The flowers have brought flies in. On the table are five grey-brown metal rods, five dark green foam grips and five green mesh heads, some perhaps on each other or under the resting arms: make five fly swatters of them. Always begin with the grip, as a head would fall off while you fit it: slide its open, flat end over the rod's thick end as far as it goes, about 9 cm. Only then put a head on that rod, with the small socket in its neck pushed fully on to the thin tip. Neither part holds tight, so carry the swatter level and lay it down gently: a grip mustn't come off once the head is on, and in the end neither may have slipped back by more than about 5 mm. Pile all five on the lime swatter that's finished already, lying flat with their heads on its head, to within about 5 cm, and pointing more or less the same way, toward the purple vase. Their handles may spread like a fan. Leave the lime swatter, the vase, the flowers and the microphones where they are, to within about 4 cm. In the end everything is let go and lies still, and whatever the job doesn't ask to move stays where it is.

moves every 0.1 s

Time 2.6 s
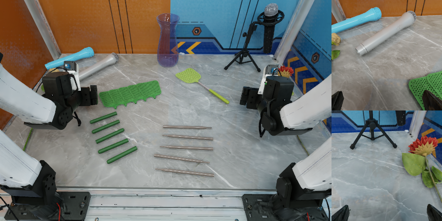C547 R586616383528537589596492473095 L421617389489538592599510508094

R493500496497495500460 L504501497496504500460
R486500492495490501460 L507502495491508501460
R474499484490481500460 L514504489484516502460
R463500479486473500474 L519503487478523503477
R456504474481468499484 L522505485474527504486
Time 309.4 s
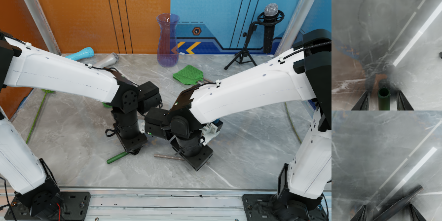C547 R521632325521597515565498424052 L473634333499600499551500414032

hold
hold
hold
R502500498500500500494 L499501499500500500467
R503500496500500500494 L499501499500500500467
R503500496500500500487 L499501500500500500487
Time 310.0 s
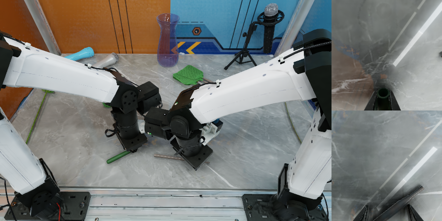C547 R521632325520597515564498423045 L473634333499600499551500414012

R504501497500500500490 L500501500500500500488
R504501497500500500488 L500501500500500500488
R504501497500500500493 L500501500500500500488
R504501497500500500490
R504501497500499500493
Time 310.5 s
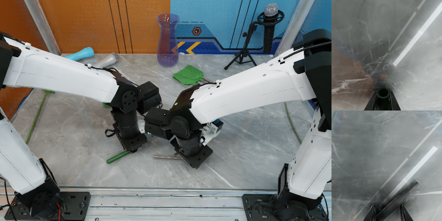C547 R521633325521597515564498423027 L473634333499600499551500414012

R504501497500499500489
R502500498500499500493
hold
hold
hold
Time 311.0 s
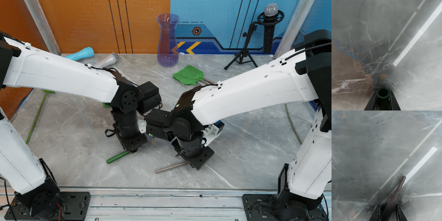C547 R522633325521597515564498423019 L473634333499600499551500414012

hold
R500499500500500500493
R500500500500500500493
R500499500
hold
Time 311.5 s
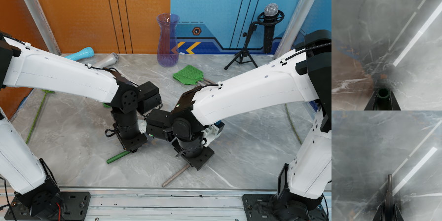C547 R522633324521597515564498423013 L473634333499600499551500414012

hold
hold
R500499500500500500488
R500499500500500500488
R500500500500500500492
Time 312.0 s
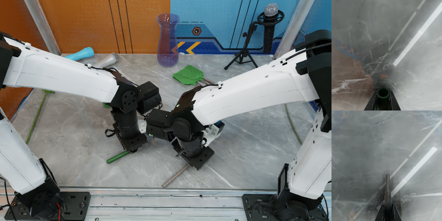C547 R522633324521597515564498423009 L473634333499600499551500414012

R500500500500500500492
R500500500500500500492
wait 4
R500487500 L500487500
R499474501 L500473500499499500490
R490457516504492506492 L503454501494491496490
R481447531509485512492 L510436504490482490490
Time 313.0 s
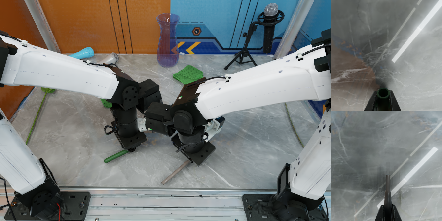C547 R520625326516597517567502426009 L472629332498600495554497416012

R475453545513478516492 L515436506486474483490
R473464556515475518492 L513446502483470481490
R468474562516472520492 L512457495480469479490
R461476565517469523492 L515459494481468477490
R456475563516468526492 L520455498485467473490
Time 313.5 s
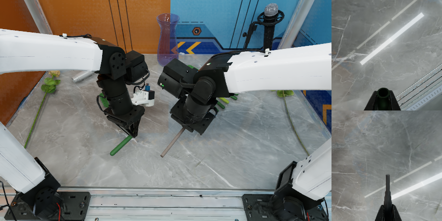C547 R514613344488594531580528447009 L476615334522595480578470446012

R453474562516467529492 L523451502488467471490
R449471562515466531492 L523452504491467469490
R448470561514465533492 L523455504492467468490
R446470561513465533492 L522456506494467468490
R443464563512465536492 L524454510497467467490
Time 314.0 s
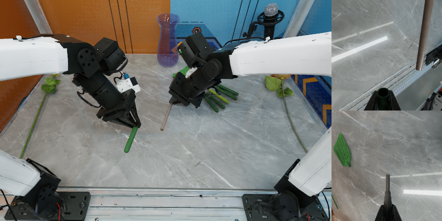C547 R505609364454583530580554473009 L480605334554583486581444482012

R445460559512467536492 L529456516500468467490
R449459554511469535492 L533459521503469467490
R458464541510474530492 L539472527504478474490
R466469532508478526492 L544482530505486480490
R477476519507484519492 L533482535506492486490
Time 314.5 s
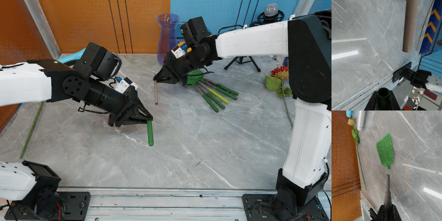C547 R490601384421560514560580497009 L490602337576565505564424510012

R485481512507489513492 L519482536507494490490
R490485509506493509492 L508478534508496492490
R492488510506495508492 L505475532508498493490
R493489511506496507492 L506473525508500493490
R494491511506497506492 L508472518509502493490
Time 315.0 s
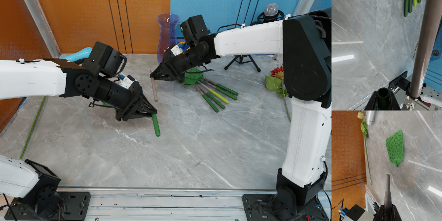C547 R488599384417554510555584502009 L491603345576564509562423515012

R495492511506498505492 L508473511509502493490
R497493509505499504492 L508474510509502493490
R498495506503499502492 L508474510508502493490
R499498503 L508475510508502493490
L506477509507502494490
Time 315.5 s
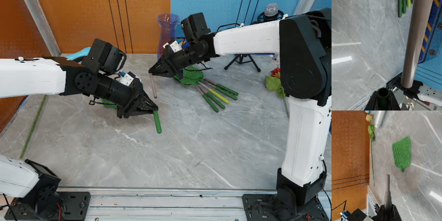C547 R487596387414550511551586507009 L493600347578561510560421512012

R500502499 L504483507506502496490
R501502499 L502490503504501498490
R501503499 L500495500
R501502499 L499498499
R501502499
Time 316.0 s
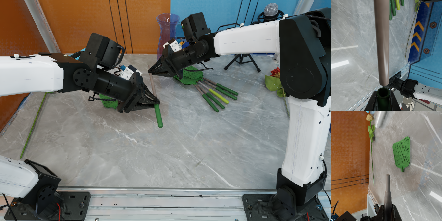C547 R487596387414550511551586507009 L494597348581558512557419508012

R501502499
R501502499
R501502499 L500502499
R501502499
hold
hold
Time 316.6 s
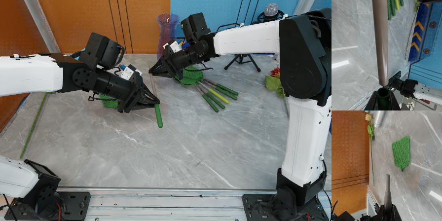C547 R487597387414551510551586507009 L494596348581558512557419508012

hold
hold
L500504500506505502490
L500507500513510503490
L499507502520515504490
L499508505524518505490
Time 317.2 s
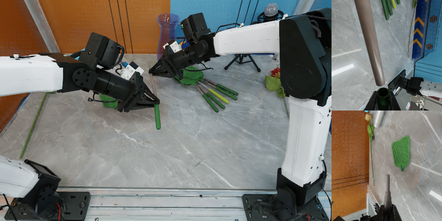C547 R487597386414551510551585507009 L494596348581558512559420492012

L499508506518514504490
L499508506511509503490
L499505506505505501490
L500503507502503500490
L500502507
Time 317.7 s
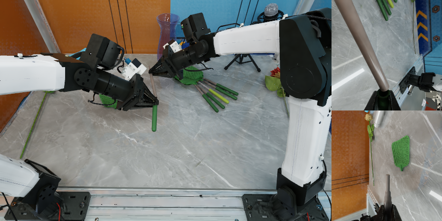C547 R487597386414551510551585507009 L493598350580559512560423478012

L501501508
L501500507
L501500508
L500501506
L501501504
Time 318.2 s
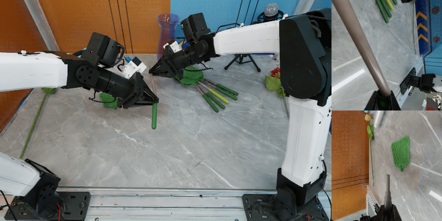C547 R487597387415551511552585507009 L493598352580559512560423477012

L501501502
L501501502
L501501502
L501501502
L500501502
L500501502
L500501502
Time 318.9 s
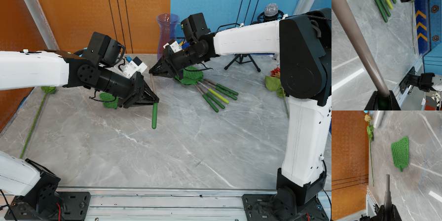C547 R487597387415551511552585507009 L493598352581558511559423477012

hold
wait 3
L501499501
L502497501
L503495500
L504494500
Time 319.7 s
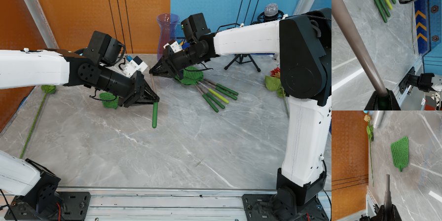C547 R487597387415551511552585506009 L493598352581558511559423477012

L504494498
L504494499
L504494499499498500490
L504494499498497499490
L504494500494494498490
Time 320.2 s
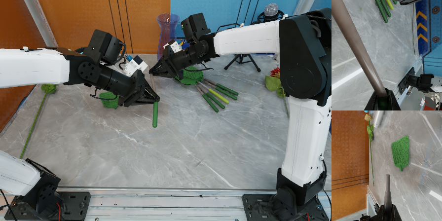C547 R487597387415551511552585506009 L493597352580559511560423480012

L504494501490492497490
L502496502487489497490
L501497503485488496490
L501498504487490497490
L501499504489492497490
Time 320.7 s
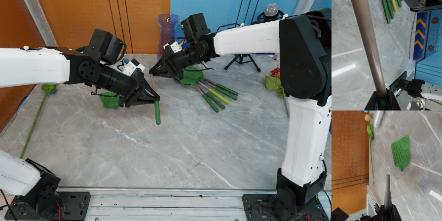C547 R487597387415551511552585506009 L494597353580559511560420497012

L501499503492494498490
L501499500495496498490
L501499499497498499490
hold
hold
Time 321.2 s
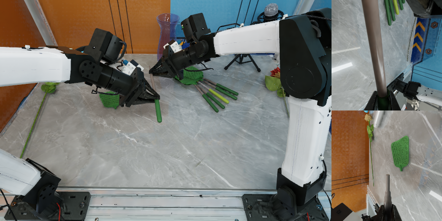C547 R487597387415551511552585506009 L494597353580559511559419503012

hold
L500500501502499500509
L499502504505499501500
L498502507505499501500
L498502509504500501500
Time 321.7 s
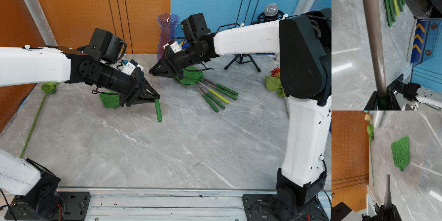C547 R487597387415551511552585506009 L494597354580559513559419504013

L497502512502500501500
L497502515500500500500
L497501517
L496501518499501500500
R499499498 L496500519
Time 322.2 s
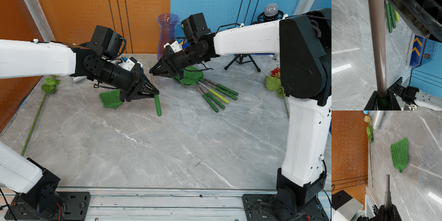C547 R488597387415551512552585508009 L493598359580559512559419506013

R499499498 L495500520
R499500498 L495501520500501500500
L495501520
R500500498 L495501522
L496502521
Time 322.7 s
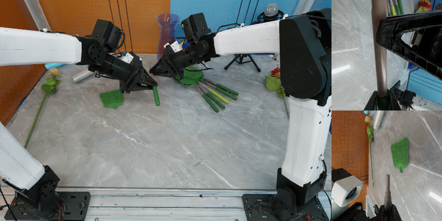C547 R488597387415551512552585507009 L491597369580558512558419508013

L495502521
L495502521
L496502517
L496502513
L496502510500500501500
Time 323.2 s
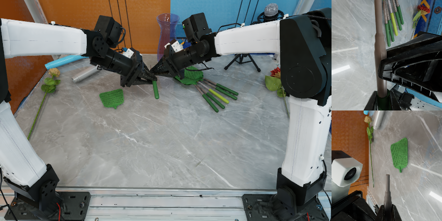C547 R488597388415551512552585506009 L491597375581558510557419509013

L495502509500498501500
R498500498 L495502508
R498500498 L495502508501497501500
R498500498 L495502508501497501500
R498500498 L495502508501497501500
R499500498 L495502508501497501500
R499500498 L496502508501498501500
L496502508
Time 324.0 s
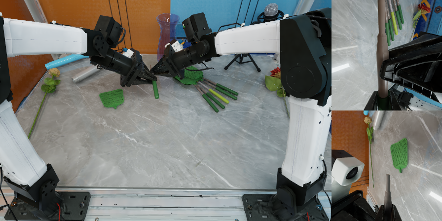C547 R488597388415551512552585506009 L491597375581558509557419510013

L497501507
R499500498 L496501507502498502500
R499500498 L497501506502498502500
R499500497 L497501506502498502500
R499500497 L497501505502498502500
R499501497 L497501505502498502500
R499501497 L497501505502498502500
R499501497 L497501505502498502500
R499501497 L497501504
R499501497 L497501504
R499501497 L497501504
R499501497 L497501504
R499501497 L498501504
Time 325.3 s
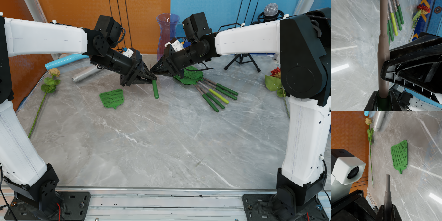C547 R488597388415551513552585507009 L491597376581558509557418510013

R499501497 L498501504
R499501497 L498501504
R499501497 L498501504
R499501497 L498501502
R499501497 L498501499
R499501497 L499501498
R499501497 L499501496
R499501497 L499501496501498501521
R500501497 L499501496501498501521
L501500490499501500512
L508494487500504497500
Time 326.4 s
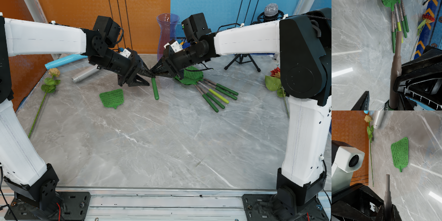C547 R488597387415551511552585507009 L488600379577562514561421512033

L510493485500505496500
L510493486500505496500
L504489486500505496500
R501499503 L497485487499504496500
R501499504 L489480487499504496500
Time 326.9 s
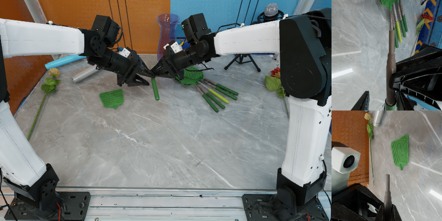C547 R488597386414551510551586506009 L488599378578561515560421511033

R501499504 L482478486498505497500
R501499505502502500492 L480480485497505498500
R502499507502503500492 L482482482496506498500
R504499505502502501492 L489494482501511502495
R506499502502501502492 L493505484506515507495
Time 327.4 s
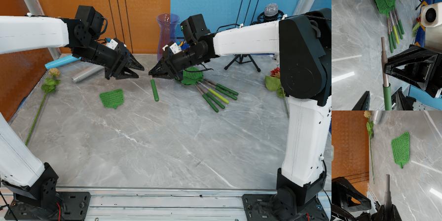C547 R487597385414551508551586506009 L480592379578560519560420507031

R508498495502499503492 L494515488513522513495
R509494489502497505492 L492522493518525518500
R511488486503495506492 L490529496520528521500
R512481487505494508492 L488535495519530523500
R513479488506494509492 L487537494518533524500
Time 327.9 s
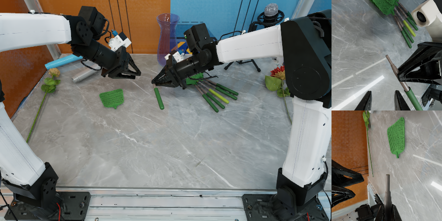C547 R490602379413550502550587503009 L476596380570569519571436471027

R513481486506493509492 L486535493518534525500
R512484485505493508492 L486533492517536524500
R512484484505493508492 L485532490515537524500
R512484484504493508492 L485531489513539524500
R512484484504493508492 L484531488511540524500
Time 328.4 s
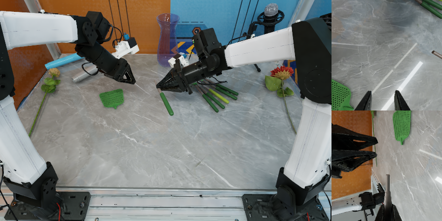C547 R494601371410543494543590506009 L469606383553583519564476427027

R512485484504493508492 L484531487509541524500
R513486483504493508492 L483530485507542524500
R514487482503493508492 L483529484505542523500
R514487482503493508492 L482528483503543522500
R513488481502493508492 L483527482501544522500
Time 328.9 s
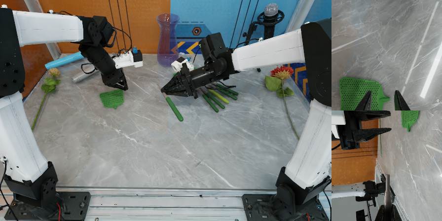C547 R498599365408536487535593509009 L462613385535592516528506404027

R513489480502493507492 L483527481499545521500
R514490479501493507492 L483526479497546521500
R514490479501493507492 L482525478495546520500
R515490479500493507492 L482523477493546520500
R514490479500492507492 L482522477491546519500
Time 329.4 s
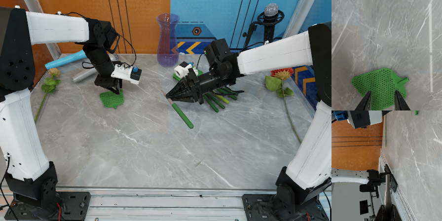C547 R501599358407531480529595510009 L456618386519597513482517403027

R514491479500493507492 L483520476489544518500
R514491480500493506492 L484519475487542517500
R512492482500495505492 L487517474486536514500
R510491486500496505492 L490515474485530511500
R508491491500497504492 L494513474485521507500
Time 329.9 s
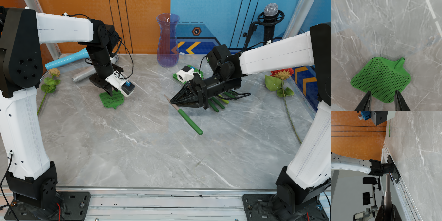C547 R504599352407526473524596510009 L450621387504599510441510420027

R506491494500498504492 L498511474486514504500
R505491497500499503492 L500511474486509503500
R504491499501500503492 L501510474486506502500
R504492500 L501510474486504501500
R504491500 L502510474486504501500
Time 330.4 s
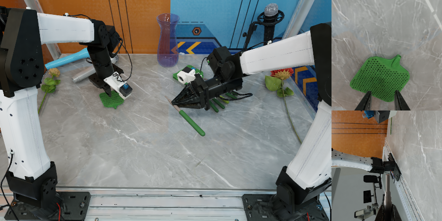C547 R505598351408525471523597510009 L449622386501600508433506426027

R503492500 L501509475487503501500
R502494499 L501507479489502500500
R500497499 L501503483491501500500
L500500488494500499500
L500500492496500500500
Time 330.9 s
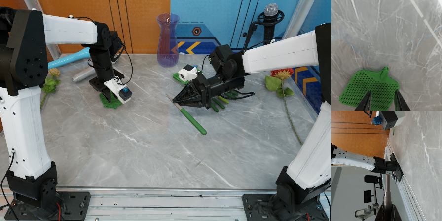C547 R506596351407523471521597511009 L449624381500600498431499428027

L500500496
hold
hold
hold
hold
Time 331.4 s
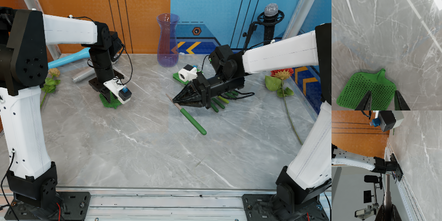C547 R506596351407523471521597511009 L449624380500600497431497428027

L504502504501501500540
L507504507501502500540
L511506510501503500540
L513507511501504500520
L513508512501504500510
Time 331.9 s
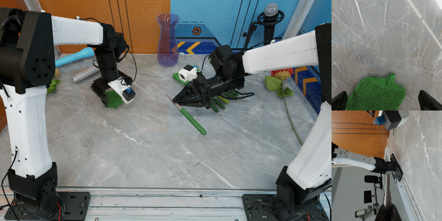C547 R506596351407523472521597511009 L453626383500600496429497430084

L512509511501504500500
L509512510501503500500
L507515508
L504514507
L503513506
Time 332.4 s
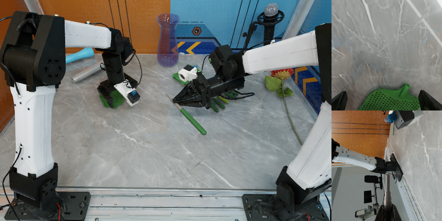C547 R506596351407523472521597511009 L456631385499600495426496432085

L501511505
L500511503
L500512500
L499512498
L499510498
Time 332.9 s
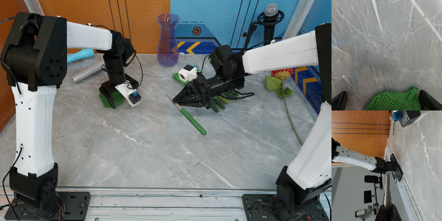C547 R506596351407523472521597511009 L456632386500600497426498432085

L499508498
L498507498
L498507497
L498507497
L498505497
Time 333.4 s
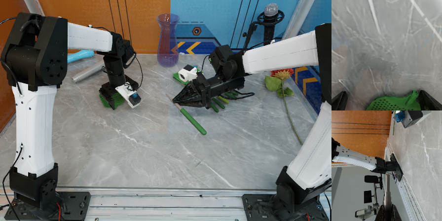C547 R506596351407523472521597511009 L456634386500600497426498432085

L499503499
hold
hold
L499501500501501500495
L500501500501501500495
L499501500500500500492
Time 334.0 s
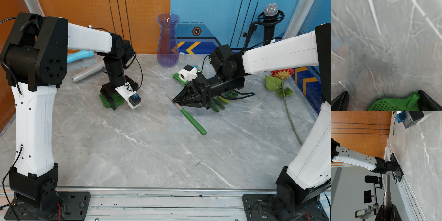C547 R506596351407523472521597511009 L457634386501600498426499433079

L498500499500500501492
L498500498499500501492
L498500498499500501492
L498500498499500501492
L498500498499500501492
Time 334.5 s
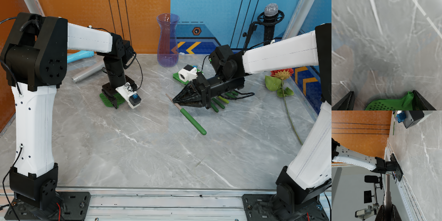C547 R506596351407523472521597511009 L457634386501600498426500433067

L498500498499500501492
L498500498499500501492
L498500498499500501492
L499500498499500501492
L499500498499500501492
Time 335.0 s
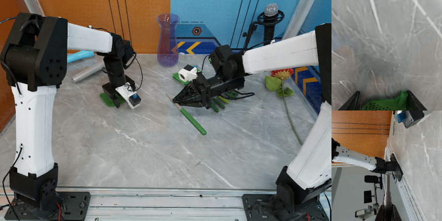C547 R506596351407523472521597511009 L457634386501600499426500433053

L499500498499499501492
L499500498499499501492
L499500498499499501492
L499500499499500500492
L500500499499500500492
